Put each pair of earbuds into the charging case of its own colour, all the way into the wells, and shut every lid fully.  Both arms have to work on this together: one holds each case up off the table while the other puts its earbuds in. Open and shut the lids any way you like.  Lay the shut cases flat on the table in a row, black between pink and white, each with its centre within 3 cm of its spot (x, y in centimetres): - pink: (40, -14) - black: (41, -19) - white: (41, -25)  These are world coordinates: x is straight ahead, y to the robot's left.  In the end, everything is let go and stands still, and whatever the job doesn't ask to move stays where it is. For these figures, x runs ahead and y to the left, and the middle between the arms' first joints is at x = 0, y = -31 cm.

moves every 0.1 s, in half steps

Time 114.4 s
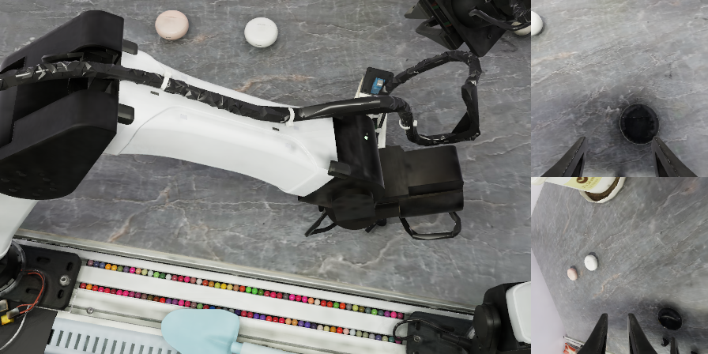C564 R547634368463581546565558450021 L531663338514574565596505474060

L544498488508490488500
L531492504508492486500
L532478510509494484500
L533466512509496482500
L533462512509496482500
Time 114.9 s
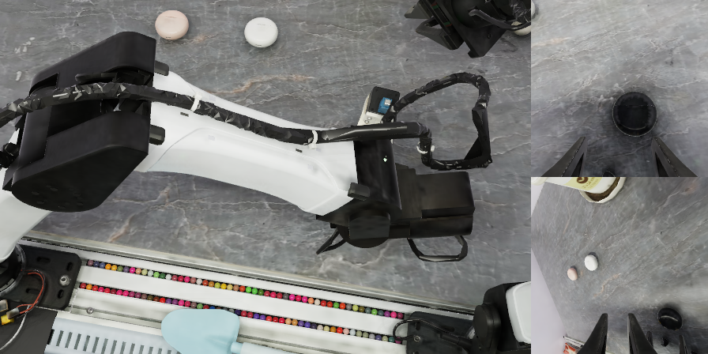C564 R547634368463581546565558450021 L532667336511575565597507476060

L533462512509496482500
L533462512509496482500
L529468511509496484500
L520480508506498489500
L511490504505500493500
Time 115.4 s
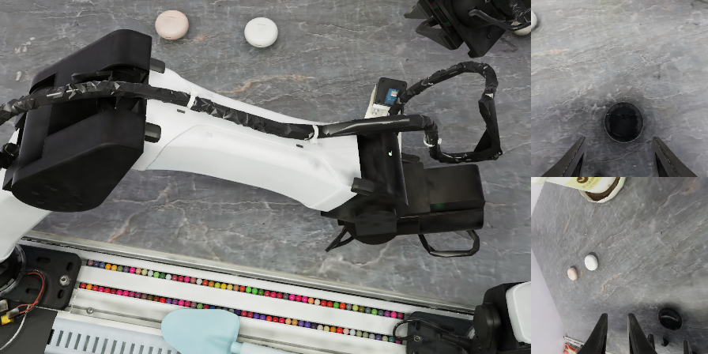C564 R547634368463581546565558450021 L535663337514572568597502478060

L507496503
L504498499
hold
hold
hold
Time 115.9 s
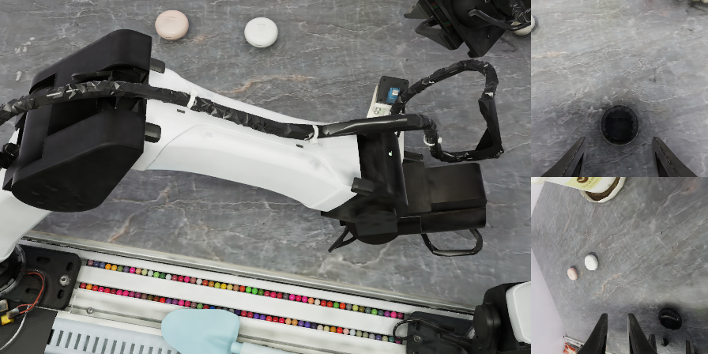C564 R547634368463581546565558451021 L536663338516571569598500478060

hold
L500512508
L503524518
L504538520
L502552524
L500558520
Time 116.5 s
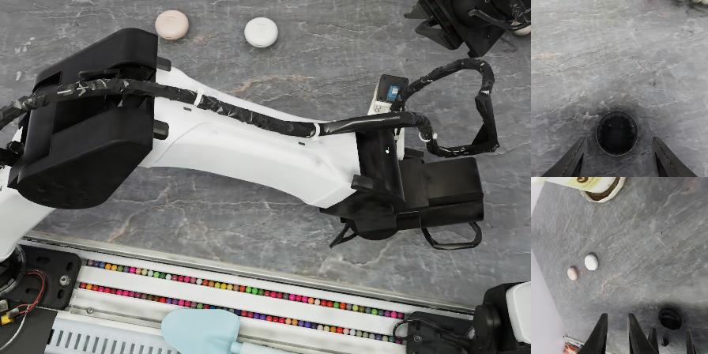C564 R547634368463581546565558450021 L537666340517570569597499478060

L501558514
L501546506
L502536502
L500526500
L498522500
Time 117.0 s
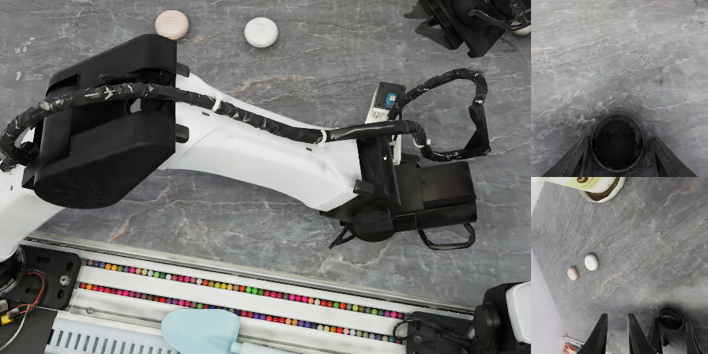C564 R547634368463581546565558450021 L538670341517570569597499477060

L496522501
L494522501497500505500
L494522501497500507500
L494520499497500505500
L496512499
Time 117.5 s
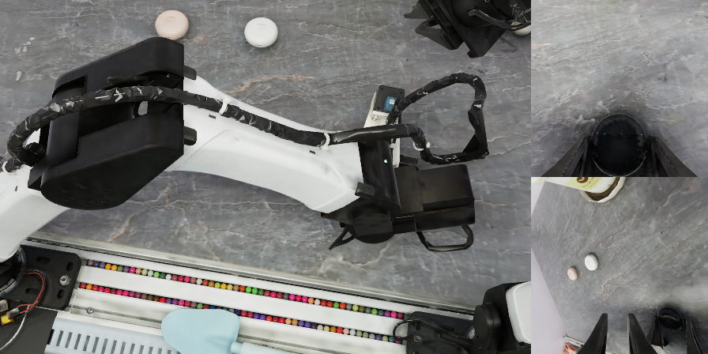C564 R547634368463581546565558450021 L537672342516570569597501478060

L498504498
hold
hold
hold
hold
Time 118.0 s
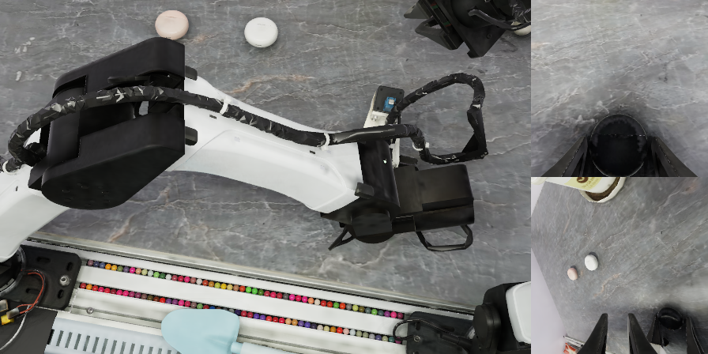C564 R547634368463581546565558450021 L538673342516570569597500478060

L498500498498500500460
L498500498498500502460
L497500496498500502460
L497500496498500502460
L498500498498500502460
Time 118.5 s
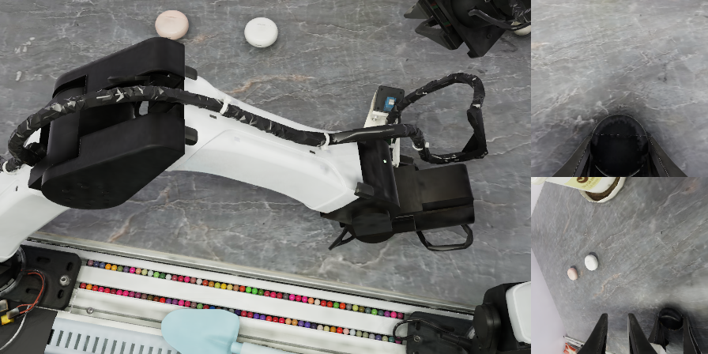C564 R547634368463581546565558450021 L538673342516570569597500477049

L496482499
L492464500
L472438503511514502490
L455416508525526501490
R482490489494500503500 L442402517540542499490
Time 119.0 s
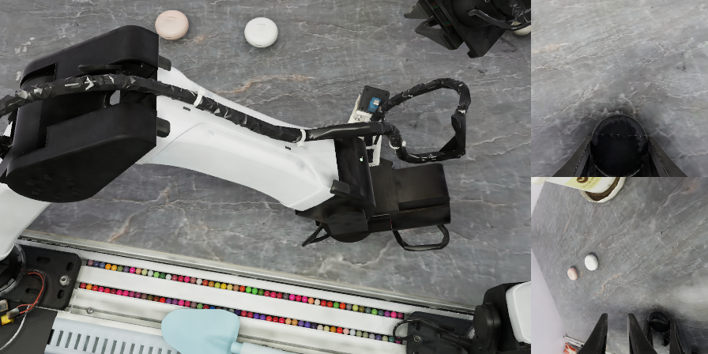C564 R546634368463581546565558450021 L528671341515571568595509470049

R463480478489498504500 L458394524555552490490
R426486455471494509488 L471394532564558482490
R402504435454492515488 L482394534569558479490
R387532417436492518484 L487392537569558475490
R383546408424492520491 L488384535570556473490
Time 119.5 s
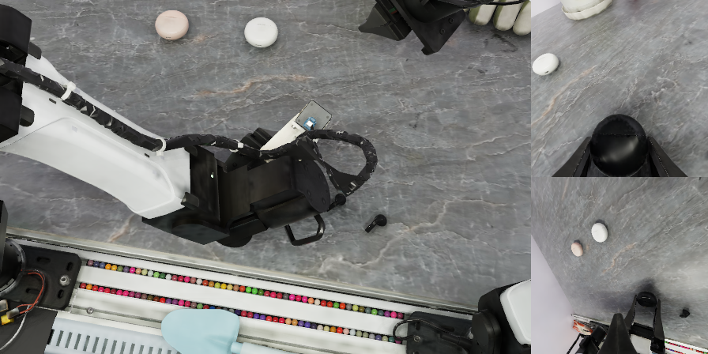C564 R528631361453584528565554446000 L510667344539555574575527440049

R389548409426494518500 L489378530564550470490
R394542414430496517500 L492376524557548467490
R411542425443498513500 L499380518544536465490
R423542437455500510500 L505386513534528465490
R445540455471504506500 L518400507524518467490
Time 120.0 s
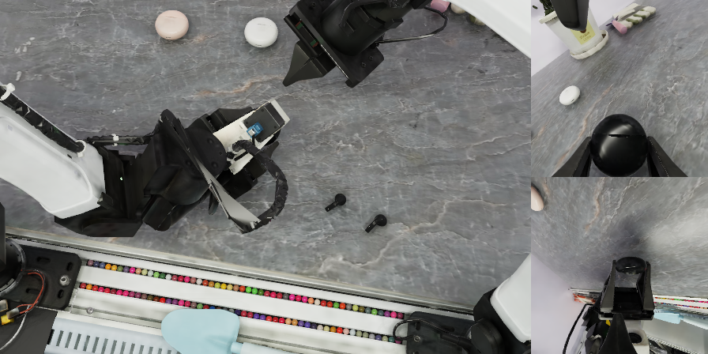C564 R507639349445583497564540434000 L501660348559538571559540430049

R460542471482506503500 L523416506517510470490
R481536483488506500500 L525430503513504473490
R494528489490504500500 L519440505510500476490
R503520493492504500500 L518442507510498476490
R504520491491502498500 L516444507508498476490
